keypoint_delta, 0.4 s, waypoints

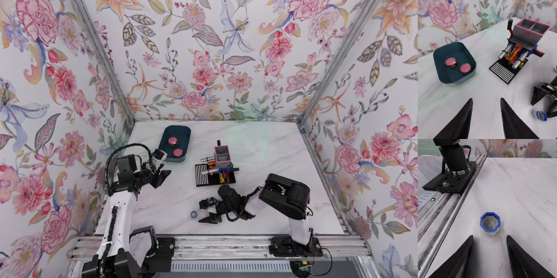R -29 869 253, -87 48 -14, -14 3 99, 54. L -186 696 394, 52 57 64, 78 0 -63, 47. Camera 882, 1 77 63, 100 -1 0

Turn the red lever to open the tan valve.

R515482503498494496494489505 L500500500497500503504500497
